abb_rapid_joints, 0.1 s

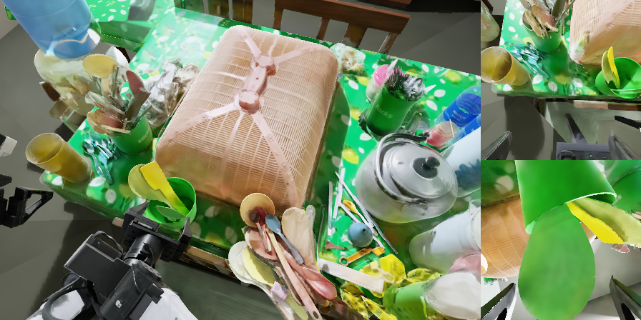R joints 78 131 122 -49 51 -109, 244 191 200, 83 17 -54, -1 95 30, 91. L joints 54 66 90 -93 27 49, 178 423 314, 56 -1 -83, 0 -100 1, 92. Camera 153 -18 768, 43 16 -89, 34 -94 0
T_ROB_R: MoveAbsJ [77.9,131.0,122.4,-49.0,51.1,-109.1], vmax, fine, tool0;
T_ROB_R: g_MoveTo 90.9;
T_ROB_L: MoveAbsJ [53.5,66.4,90.4,-92.7,27.5,48.7], vmax, fine, tool0;
T_ROB_L: g_MoveTo 91.7;

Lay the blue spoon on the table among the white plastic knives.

T_ROB_R: MoveAbsJ [76.7,129.1,128.6,-58.4,49.4,-101.7], vmax, fine, tool0;
T_ROB_R: g_MoveTo 91.5;
T_ROB_L: g_MoveTo 91.8;
